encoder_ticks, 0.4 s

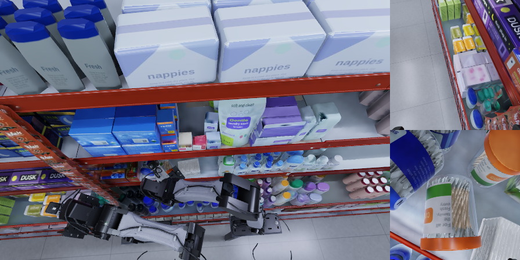R joints 73 108 71 -30 38 31, 219 135 84, 68 10 -73, 44 -85 29, 88. L joints 73 31 41 -47 -1 -2, 54 444 213, 19 77 -61, 97 -24 0, 84. Camera -84 11 980, 51 -1 -86, -6 -100 -2
2874,3275,2860,1704,2485,2397,88,2882,2397,2510,1519,2032,2027,84

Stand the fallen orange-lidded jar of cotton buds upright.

2826,3333,2839,1811,2422,2339,87,2882,2397,2510,1519,2032,2027,84
